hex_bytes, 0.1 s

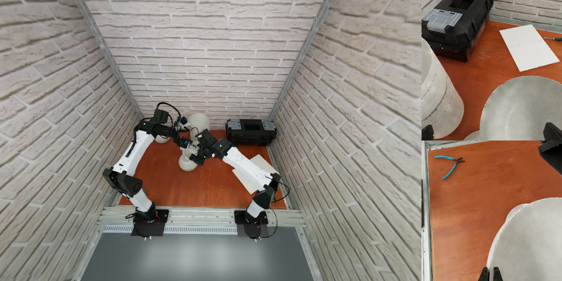R -104 580 352, -68 72 15, 21 0 98, 4. L -124 535 479, 82 53 23, 28 -2 -96, 93. Camera 877, 1 77 64, 100 -1 0

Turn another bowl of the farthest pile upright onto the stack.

800800800800800800FFF8008008007FF807807008
